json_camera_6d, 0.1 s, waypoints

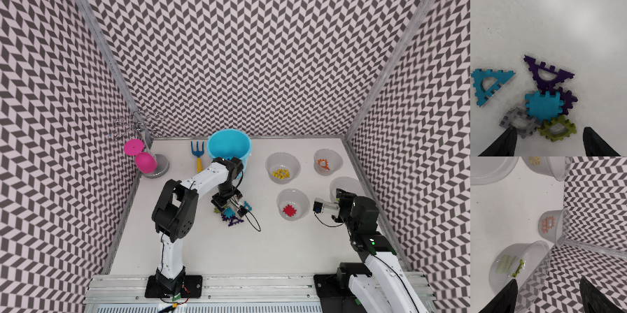R 401 161 808, 8 -38 92, 1 -93 -38, 64. L -30 218 887, 6 75 66, -76 46 -46, 68. Camera 892, -1 -63 -78
{"right": {"position": [0.401, 0.161, 0.808], "rotation": [-0.997, -0.042, 0.067, 0.014, -0.926, -0.378], "gripper": 0.064}, "left": {"position": [-0.030, 0.218, 0.887], "rotation": [0.648, 0.474, -0.596, -0.759, 0.461, -0.459], "gripper": 0.068}}

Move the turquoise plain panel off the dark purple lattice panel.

{"right": {"position": [0.402, 0.160, 0.806], "rotation": [-0.996, -0.055, 0.072, 0.022, -0.921, -0.390], "gripper": 0.064}, "left": {"position": [-0.018, 0.236, 0.903], "rotation": [0.593, 0.516, -0.618, -0.804, 0.409, -0.430], "gripper": 0.069}}
